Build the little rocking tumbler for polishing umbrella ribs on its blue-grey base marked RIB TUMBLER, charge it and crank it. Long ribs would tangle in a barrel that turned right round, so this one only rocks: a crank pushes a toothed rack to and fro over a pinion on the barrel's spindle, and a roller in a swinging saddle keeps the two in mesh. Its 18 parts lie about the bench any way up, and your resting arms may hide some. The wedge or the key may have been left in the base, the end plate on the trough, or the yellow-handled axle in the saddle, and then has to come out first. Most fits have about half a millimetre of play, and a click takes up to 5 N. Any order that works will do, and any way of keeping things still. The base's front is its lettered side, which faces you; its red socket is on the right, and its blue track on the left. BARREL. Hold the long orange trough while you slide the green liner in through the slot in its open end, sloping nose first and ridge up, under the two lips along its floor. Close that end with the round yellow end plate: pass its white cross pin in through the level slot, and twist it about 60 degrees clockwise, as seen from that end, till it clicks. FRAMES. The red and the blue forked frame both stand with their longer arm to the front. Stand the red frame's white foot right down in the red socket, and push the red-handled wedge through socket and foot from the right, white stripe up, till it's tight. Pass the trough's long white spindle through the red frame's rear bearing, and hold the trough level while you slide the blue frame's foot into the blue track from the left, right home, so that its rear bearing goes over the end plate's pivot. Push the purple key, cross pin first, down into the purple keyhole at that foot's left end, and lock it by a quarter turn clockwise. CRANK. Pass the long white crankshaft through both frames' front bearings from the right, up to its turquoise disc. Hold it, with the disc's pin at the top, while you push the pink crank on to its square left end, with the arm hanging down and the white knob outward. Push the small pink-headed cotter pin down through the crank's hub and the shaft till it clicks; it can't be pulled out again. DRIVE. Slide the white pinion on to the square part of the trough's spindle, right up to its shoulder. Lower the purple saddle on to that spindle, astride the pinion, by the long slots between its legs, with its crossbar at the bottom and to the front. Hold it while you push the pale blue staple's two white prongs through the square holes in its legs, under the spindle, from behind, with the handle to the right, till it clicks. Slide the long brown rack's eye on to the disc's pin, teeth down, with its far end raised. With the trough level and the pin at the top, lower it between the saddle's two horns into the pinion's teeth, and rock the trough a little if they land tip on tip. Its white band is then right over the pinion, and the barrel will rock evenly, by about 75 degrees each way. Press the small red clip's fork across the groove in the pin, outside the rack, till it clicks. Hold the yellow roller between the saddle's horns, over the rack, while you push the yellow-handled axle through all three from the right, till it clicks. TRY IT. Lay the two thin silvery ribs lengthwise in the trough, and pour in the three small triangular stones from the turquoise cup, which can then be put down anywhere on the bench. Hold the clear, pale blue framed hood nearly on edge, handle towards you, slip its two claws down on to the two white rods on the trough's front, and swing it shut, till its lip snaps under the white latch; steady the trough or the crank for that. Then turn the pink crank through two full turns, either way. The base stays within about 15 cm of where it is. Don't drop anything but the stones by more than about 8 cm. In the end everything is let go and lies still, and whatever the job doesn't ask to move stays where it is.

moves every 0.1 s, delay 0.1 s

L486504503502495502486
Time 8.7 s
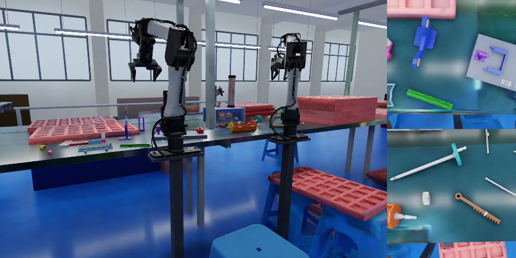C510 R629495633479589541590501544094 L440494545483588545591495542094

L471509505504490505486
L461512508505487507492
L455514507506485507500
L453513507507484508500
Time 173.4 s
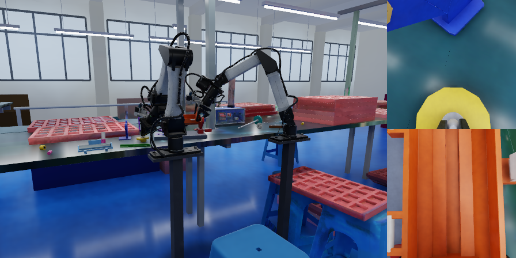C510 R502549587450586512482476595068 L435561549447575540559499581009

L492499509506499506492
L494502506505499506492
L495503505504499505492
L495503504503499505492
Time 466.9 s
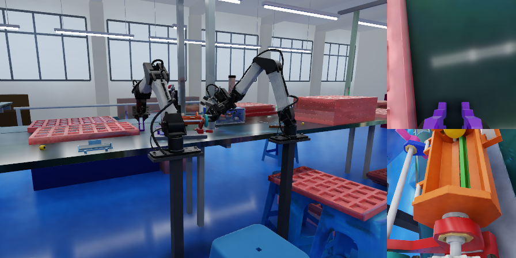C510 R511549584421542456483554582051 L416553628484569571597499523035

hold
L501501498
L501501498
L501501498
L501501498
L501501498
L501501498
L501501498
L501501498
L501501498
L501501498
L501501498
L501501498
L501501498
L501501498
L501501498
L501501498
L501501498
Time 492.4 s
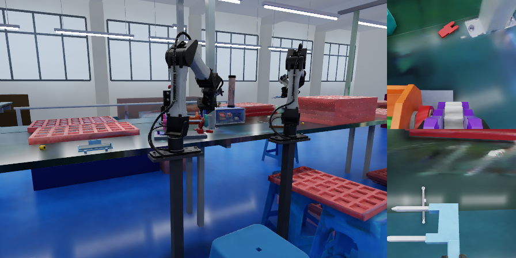C510 R648522672477552582590479538008 L514538588490569572599500514035

R453444501523479492492
R450446499522478492492
R448448497521477493492
R448450494521477494492
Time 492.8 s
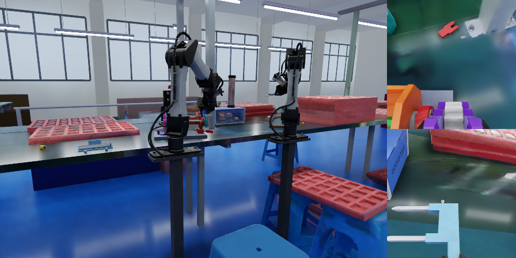C510 R635517671467548581582472550008 L514538588490569572599500514035

R446455491519476495492
R446459488518476496492
R445461486517476496492
R445465482515476497492
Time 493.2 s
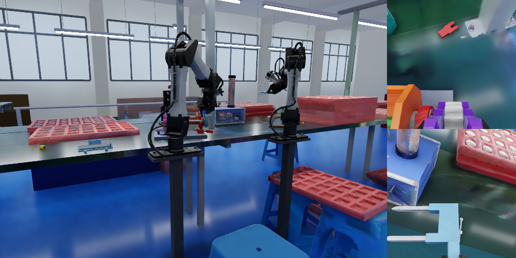C510 R621515668455545577571467561008 L514538588490569572599500514035

R446469479512476498492
R447473477510476499492
R448478474508477500492
R449481471506477501492
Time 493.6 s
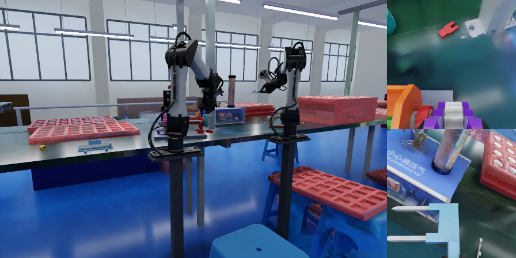C510 R607514663443545569559464572008 L514538588490569572599500514035

R450483470505477502492
R452483468504477503492
R453485466503477503492
R454486465502477504492
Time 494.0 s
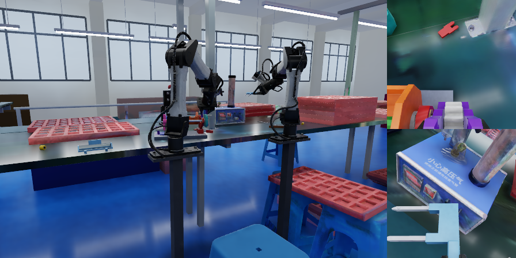C510 R594517656433549556545468583008 L514538588490569572599500514035

R456486463501478504492
R458487461500478505492
R461487461500479506492
R462487459499479506492
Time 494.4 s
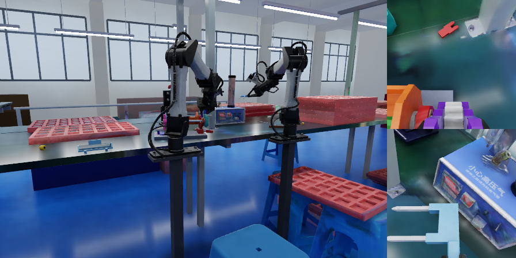C510 R583521646426553540531474591008 L514538588490569572599500514035

R462488458498479506492
R464486460498480507492
R464486460497480507492
R465487459497480508492
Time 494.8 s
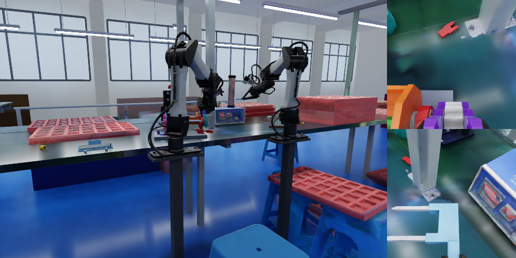C510 R573525635421557524517483597008 L514538588490569572599500514035

R467487462497481508492
R464489464497481508492
R462491466496482508492
R463493469495483508492
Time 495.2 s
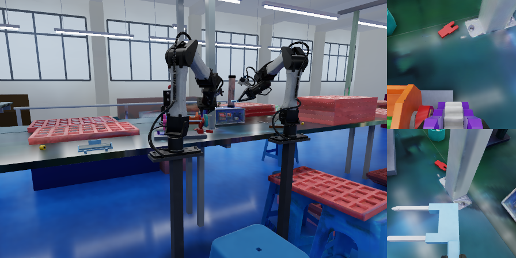C510 R564527625420559508502488599008 L514538588490569572599500514035

R461498474495485508492
R459502479494487507492
R457502483495488507492
R454501494498491508492
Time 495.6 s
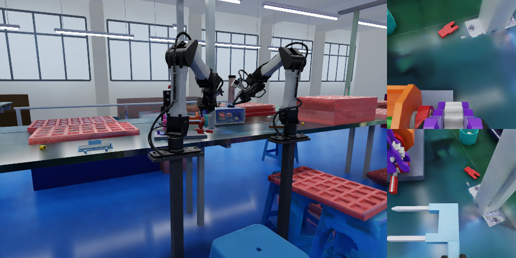C510 R554533616421560492488498599008 L514538588490569572599500514035

R453500503501494509492
R450499509503496510492
R449499512504498510492
R448498514505499511492
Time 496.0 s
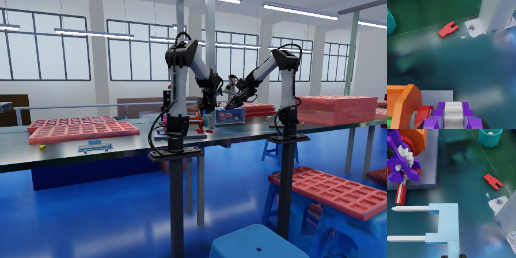C510 R542541613422561485482502598008 L514538588490569572599500514035

R448496515505500511492
R447495512505500512492
R448493510505500513492
R450489509505500513492
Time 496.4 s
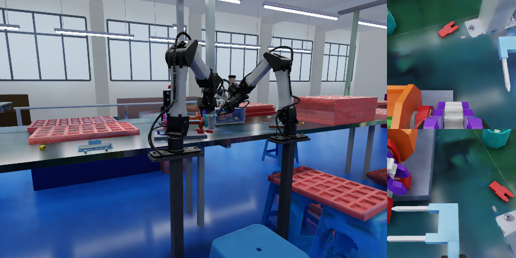C510 R531549612422561483482504598008 L514538588490569572599500514035

R460482511506500513492
R465480509505500513492
R467478508506499513492
R467479506505499513492
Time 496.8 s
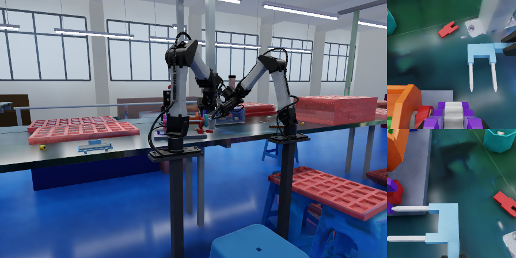C510 R524552612421560485484504599008 L514538588490569572599500514035

R470480504504498512492
R475478503504498512492
R480477501504498512492
R482477499504497511492
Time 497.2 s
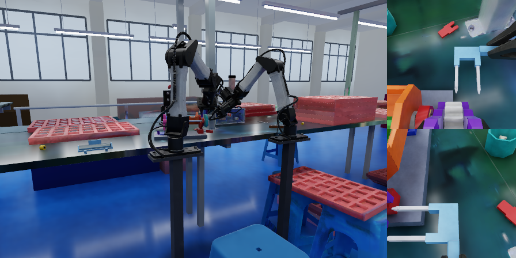C510 R520553611421559485484503599008 L514538588490569572599500514035

R485479496504497510492
R486480494503496510492
R487479495503497510492
R487476498504497510492
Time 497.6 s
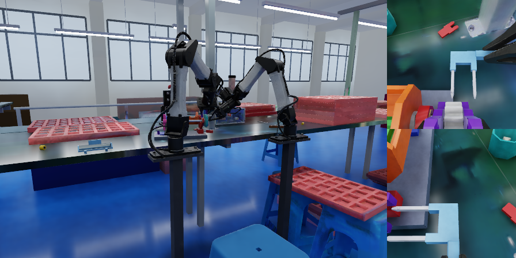C510 R520555609421559484483504599008 L514538588490569572599500514035

R486474501504497511492
R486473502504497511492
R486473502504497511492
R486473502504497511492
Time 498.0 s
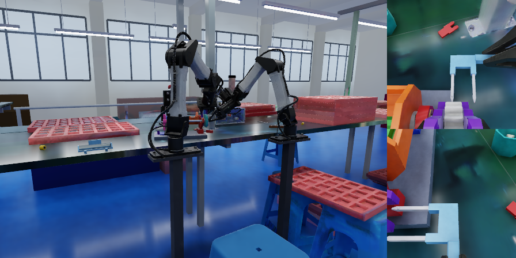C510 R520555608421559484483504599008 L514538588490569572599500514035

R487474502504497510492
R489476501503497509492
R491479501503497508492
R493482502503498506492
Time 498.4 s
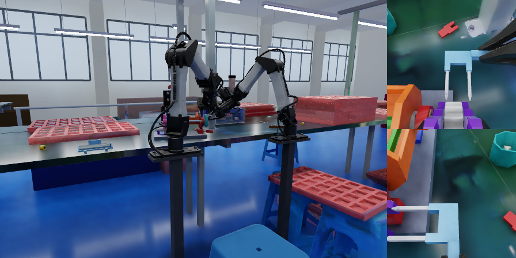C510 R518552608418555484482502598008 L514538588490569572599500514035

R495487502502499504492
R497492502
R498496502
hold
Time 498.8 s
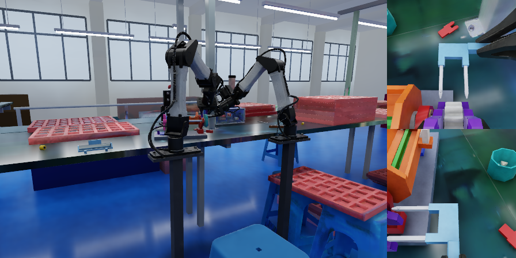C510 R516549609416552484481499598008 L514538588490569572599500514035

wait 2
R501502500
R501502500
R501502500
R501502500
R501502500
R501502500
R501502500
R501502500
R501502500
hold
R501503497501500498492
R502504494501500497492
R502505492502500496492
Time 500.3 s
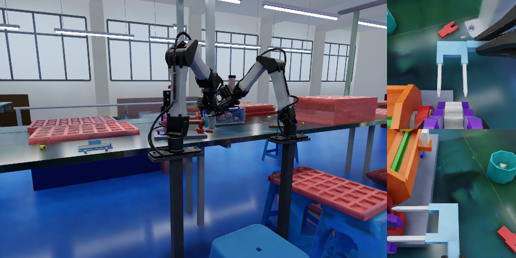C510 R516548608416552484480499598008 L514538588490569572599500514035

R504506494501500496492
R505508497501501496492
R506509498500501496492
R506509498500501496492
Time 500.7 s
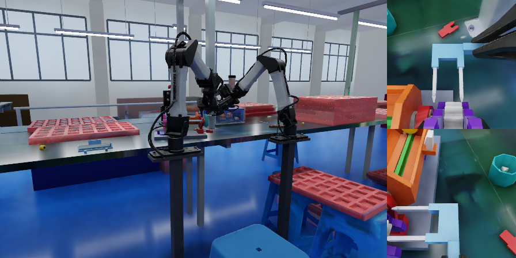C510 R515547607416552484480497598008 L514538588490569572599500514035

R506509497500500496492
R506509497500500496492
R505508497500500497492
R504506498
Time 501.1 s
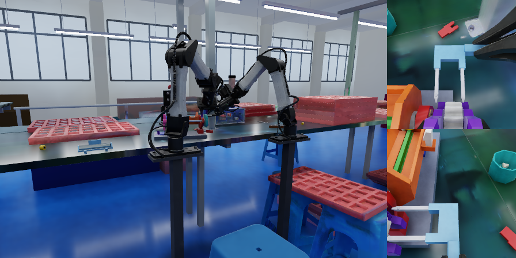C510 R516548607417554485481498598008 L514538588490569572599500514035

R503505498
R503505498
R502504498
R501502499
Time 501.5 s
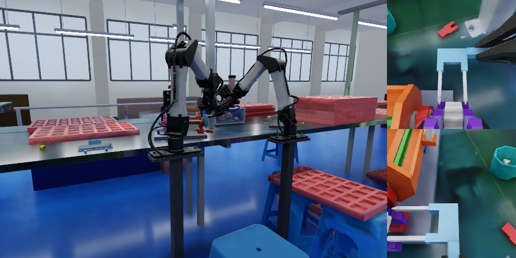C510 R517550607418555485480498598008 L514538588490569572599500514035

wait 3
R500499499
R500499498
R500499495
R500499493
R500499494
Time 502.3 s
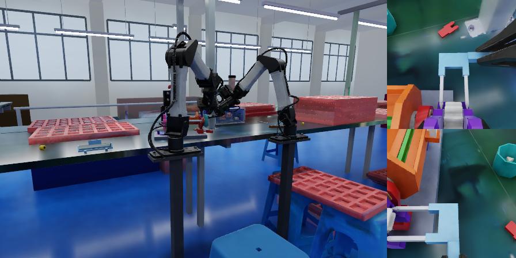C510 R517550606418556485480498598008 L514538588490569572599500514035

R499500493
R500500490
R500501488497499501492
R500501486496499501492
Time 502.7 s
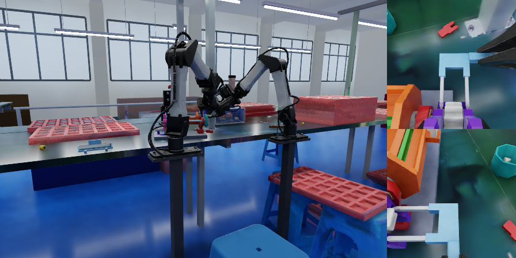C510 R517549605418556487481495598008 L514538588490569572599500513035

R501502487496499500492
R501502486496499500492
R501502486496498500492
R501503486495497500492
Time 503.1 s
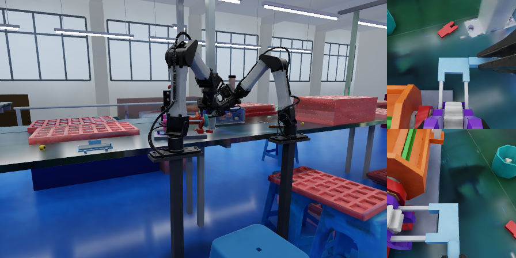C510 R518549604418556489483494598008 L514538588491569572599500513035

R500504486494496500492
R500504486494496500492
R500504486494496500492
R500504486494496500492
R500504486494496500492
R500503487495496500492
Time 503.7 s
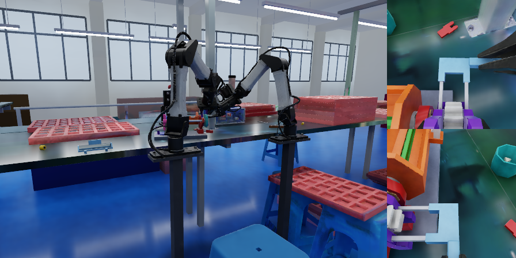C510 R518549602418555487482496598008 L514538588490569572599500513035

R500502493497498500492
hold
R500500502
R500500502
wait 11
R500500497
R501501493499500500492
R501501493
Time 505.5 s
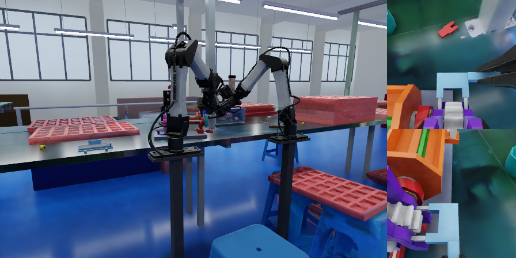C510 R518550600418555483480500598008 L514538588490569572599500514035

R501501490
R502501488
R502501486
R503501484500497500492
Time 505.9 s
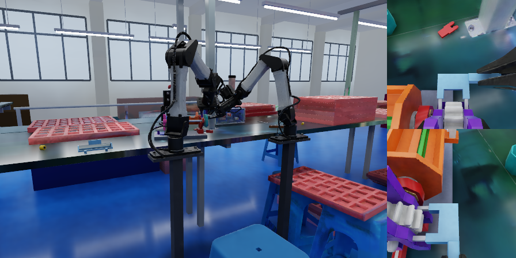C510 R518550599418555484481501598008 L514538588490569572599500514035

R503502482499495500492
R503503479498494499492
R503504476496493499492
R504504473495492499492
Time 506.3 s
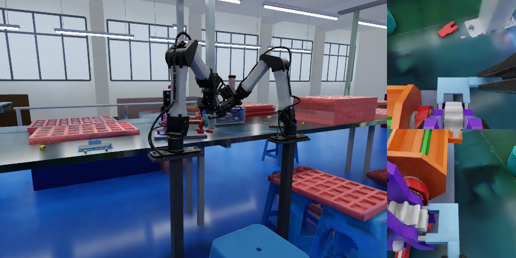C510 R518550598418555483481500598008 L514538588490569572599500513035

R505505470494491499492
R505506466493489499492
R506506463492488498493
R506506462491488498493
R506506459490487499493
R506506457490486498493
R507507454489485498493
R507507452488485498493
R508507453488485498493
R508507453488485498493
R508507453488485498493
